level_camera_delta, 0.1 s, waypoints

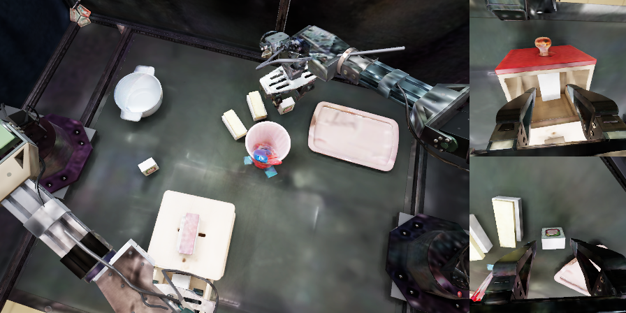R 133 679 387, 1 100 -1, 91 0 42, 53. L -114 642 -60, -9 100 2, -97 -9 21, 48. Camera 723, 0 94 33, 100 0 0

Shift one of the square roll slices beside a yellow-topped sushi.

R500500500500500500497 L500501500498500500501
